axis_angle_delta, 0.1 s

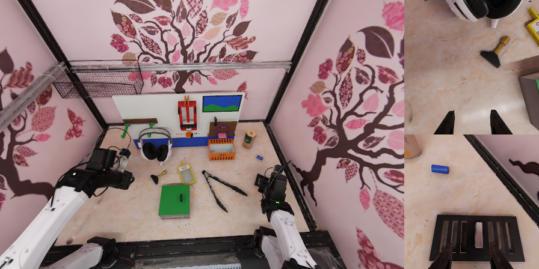R 250 -413 78, 68 -39 -63, -47 -88 4, 40. L 259 244 172, 45 -12 -88, -26 -97 0, 38. Camera -73 -51 817, 66 -4 -75, -5 -100 1

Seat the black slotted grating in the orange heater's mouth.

right position: 0.0 -1.5 0.7; rotation: -0.10 -0.98 -0.18 6.0; gripper: 4.0
left position: 0.0 0.0 0.0; rotation: 0.25 -0.66 -0.71 0.1; gripper: 3.9
